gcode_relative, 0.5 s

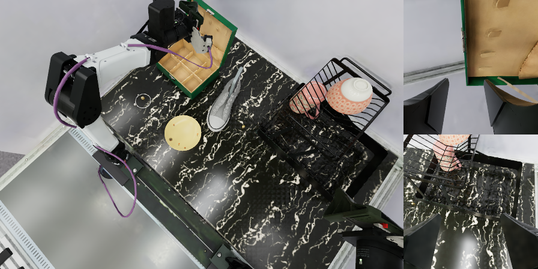R 335 -284 346, 92 19 -34, 20 -98 -2, 84. L 554 396 234, 96 -3 -28, -28 2 -96, 48. Camera 149 -5 763, 18 16 -97, 67 -74 0

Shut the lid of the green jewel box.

T2 G91 G1 X16.8 Y-0.7 Z-4.4 A0.0 B0.0 C0.0 S47.8
